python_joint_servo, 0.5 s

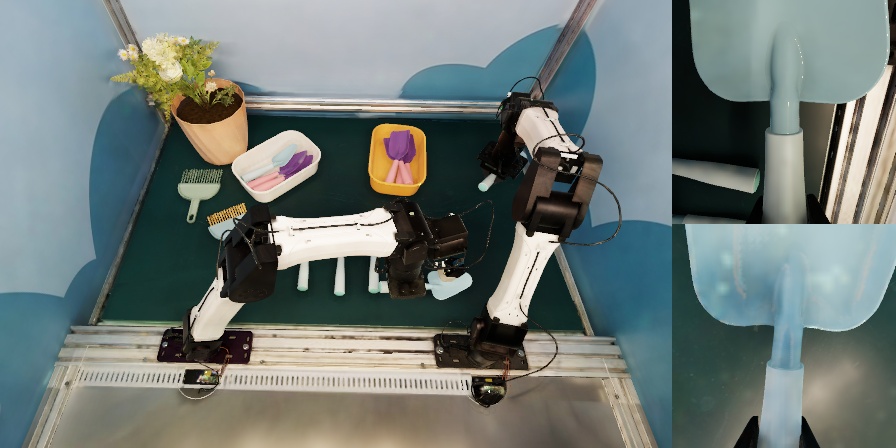R joints -9 123 107 -66 4 30, 441 -401 90, 12 -11 -99, -65 -76 0, 22. L joints -74 122 111 -70 2 9, 108 -125 112, 1 -15 -99, -100 -8 0, 22. Camera -189 27 820, 54 -1 -84, 2 -100 2
right.servo_j([-0.159, 2.148, 1.873, -1.145, 0.068, 0.527])
right.gripper.move(0.022)
left.servo_j([-1.291, 2.123, 1.932, -1.228, 0.038, 0.160])
left.gripper.move(0.022)

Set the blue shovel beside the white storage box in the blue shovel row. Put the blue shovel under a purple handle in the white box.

right.servo_j([-0.015, 1.789, 1.402, -0.995, 0.049, 0.447])
right.gripper.move(0.009)
left.servo_j([-1.030, 1.923, 1.708, -1.198, -0.011, 0.286])
left.gripper.move(0.009)
